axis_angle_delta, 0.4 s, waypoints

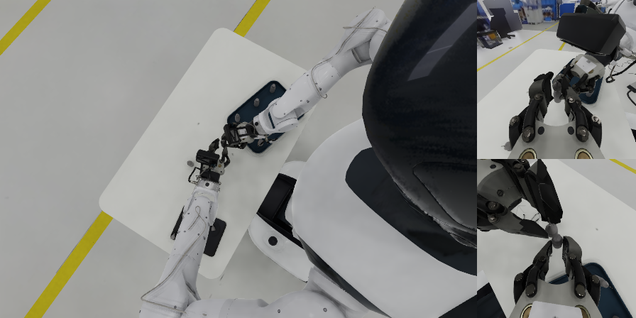R 371 -20 124, 54 66 -53, 77 -63 0, 20. L 371 -2 184, 31 -95 -8, -95 -31 -1, 14. Camera 212 137 972, 10 -15 -98, -84 -54 0

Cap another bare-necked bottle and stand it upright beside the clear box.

right gripper: 0.0
left position: 0.3 -0.6 -0.9; rotation: 0.99 0.15 -0.06 0.2; gripper: 0.0
